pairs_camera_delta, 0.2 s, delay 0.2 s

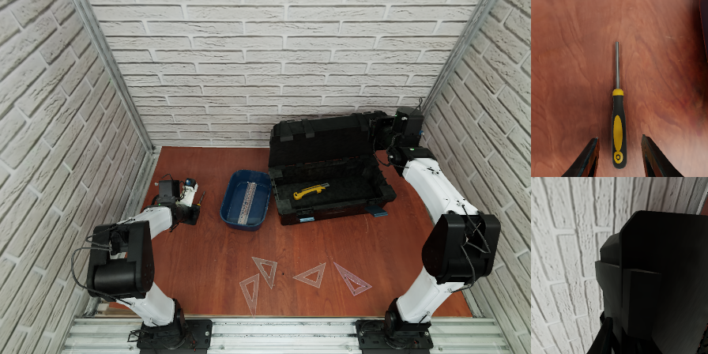R 347 -172 860, -8 -53 85, 5 85 53, 17. L -267 126 958, 9 9 99, 98 19 -10, 41. Camera 878, 0 -62 -78

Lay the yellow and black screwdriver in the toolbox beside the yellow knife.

R: rotation rx=+0.1 ry=+0.0 rz=+0.1 grip=-5 | L: position x=-1 y=+6 z=+20 rotation rx=+1.0 ry=-0.4 rz=-0.4 grip=-1
